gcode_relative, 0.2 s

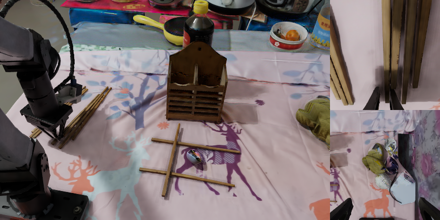R 278 -354 297, 43 0 -90, 1 -100 0, 93. L 179 356 13, 0 0 -100, -24 -97 1, 17. Camera -238 1 554, 71 14 -69, 19 -98 0

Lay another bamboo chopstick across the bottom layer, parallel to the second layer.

T2 G91 G1 X-0.4 Y0.0 Z0.0 A0.0 B0.0 C0.0 S17.4
